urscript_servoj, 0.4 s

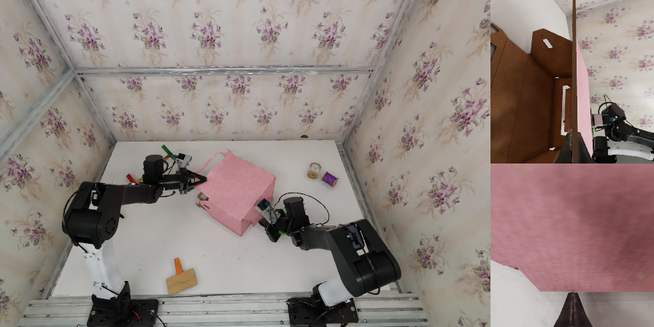R joints 17 87 23 18 -29 -23, 284 -130 39, 44 64 -63, 81 -59 -3, 0. L joints -9 113 59 27 66 -52, 413 87 136, 22 -95 -20, -17 -24 96, 3. Camera -141 -57 885, 65 -1 -76, -1 -100 1
servoj([0.3042, 1.5198, 0.4048, 0.3211, -0.5016, -0.4003]) # right
rq_move(255) # right
servoj([-0.1512, 1.9796, 1.0216, 0.4666, 1.1494, -0.8996]) # left
rq_move(247) # left

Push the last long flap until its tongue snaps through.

servoj([0.3549, 1.5853, 0.4531, 0.5469, -0.5080, -0.3139]) # right
servoj([-0.1697, 1.9958, 0.9852, 0.4148, 1.1435, -0.8806]) # left
rq_move(255) # left
